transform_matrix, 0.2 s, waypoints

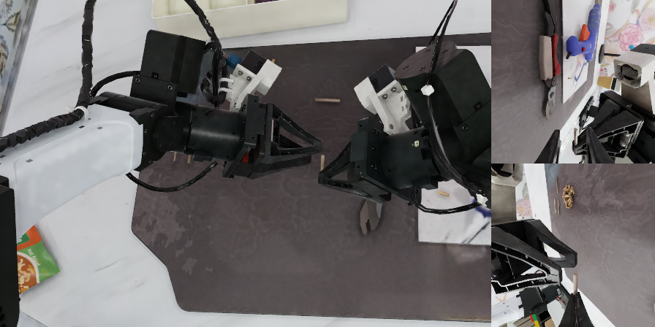R 258 46 103, 5 81 -58, -2 -58 -81, 3. L 291 74 102, 0 -90 -44, 0 -44 90, 26. Camera 10 11 719, 39 20 -90, 7 -98 -18
right matrix: 0.998 -0.024 0.053 0.258 -0.057 -0.581 0.812 0.046 0.012 -0.814 -0.581 0.103; gripper: 0.003
left matrix: 1.000 0.004 0.003 0.291 0.004 -0.439 -0.899 0.074 -0.002 0.899 -0.439 0.102; gripper: 0.026

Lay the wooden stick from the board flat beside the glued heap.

right matrix: 0.998 -0.010 0.064 0.264 -0.058 -0.567 0.822 0.057 0.028 -0.824 -0.566 0.106; gripper: 0.000
